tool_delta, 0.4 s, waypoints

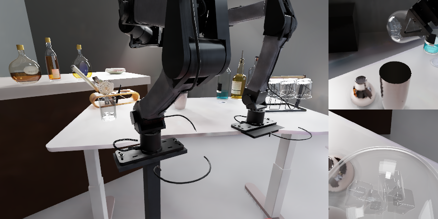R 161 31 968, -39 75 54, 81 0 58, 83. L -31 -50 699, 38 21 90, 92 0 -39, 92. Camera 276, 0 30 95, 100 0 0

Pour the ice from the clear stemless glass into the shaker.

R578404512517539487459 L500500500500500500500
